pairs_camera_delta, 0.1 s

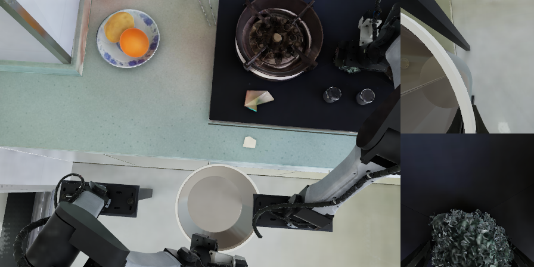R 425 -206 839, 3 -10 99, 99 13 -2, 87. L 36 308 809, 40 6 92, -15 99 0, 11. Camera 816, 0 -18 -98

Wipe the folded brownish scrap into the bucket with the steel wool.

R: grip=+1 | L: position x=+5 y=-3 z=+4 rotation rx=-1.4 ry=+0.1 rz=+0.9 grip=-11
